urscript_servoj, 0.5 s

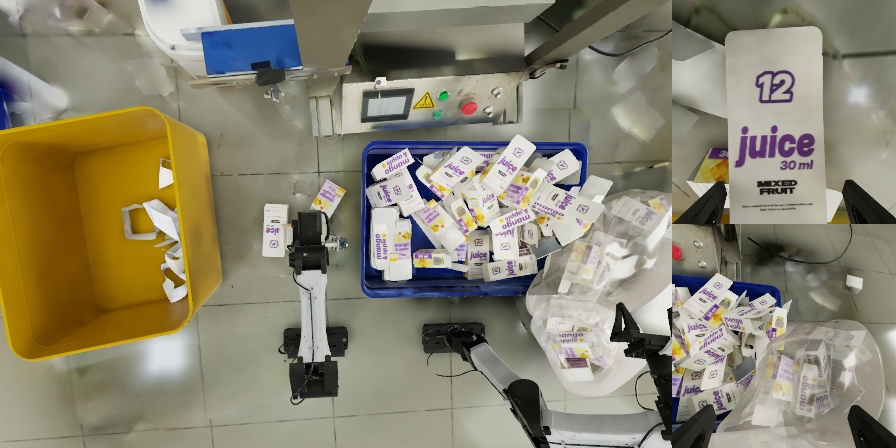R joints -66 89 123 -88 -37 -55, 218 -459 415, 75 -18 -64, -6 -98 20, 95. L joints 1 103 71 -57 -12 93, 324 264 73, 2 20 -98, -100 3 -2, 84. Camera 476 221 1063, -11 -6 -99, 0 -100 6
servoj([-1.1581, 1.5550, 2.1502, -1.5422, -0.6540, -0.9673]) # right
rq_move(0) # right
servoj([0.0238, 1.7947, 1.2423, -0.9912, -0.2052, 1.6224]) # left
rq_move(29) # left

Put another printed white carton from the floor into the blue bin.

servoj([0.0380, 1.8029, 1.2335, -0.9537, -0.2030, 1.6280]) # left
rq_move(28) # left
